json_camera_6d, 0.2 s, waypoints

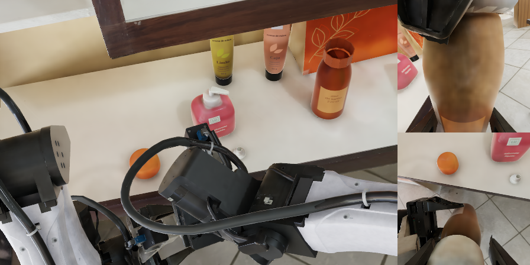R 8 106 728, -25 6 97, 92 -29 26, 62. L -13 148 815, 91 -31 29, 39 89 -25, 58. Camera 759, -7 -56 -82
{"right": {"position": [0.008, 0.106, 0.728], "rotation": [-0.291, -0.956, -0.022, 0.923, -0.287, 0.258], "gripper": 0.062}, "left": {"position": [-0.013, 0.148, 0.815], "rotation": [0.179, -0.342, -0.923, 0.385, 0.887, -0.254], "gripper": 0.058}}

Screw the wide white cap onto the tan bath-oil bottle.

{"right": {"position": [0.009, 0.108, 0.728], "rotation": [-0.294, -0.955, -0.027, 0.920, -0.290, 0.263], "gripper": 0.062}, "left": {"position": [-0.019, 0.147, 0.827], "rotation": [0.226, -0.384, -0.895, 0.428, 0.865, -0.263], "gripper": 0.018}}
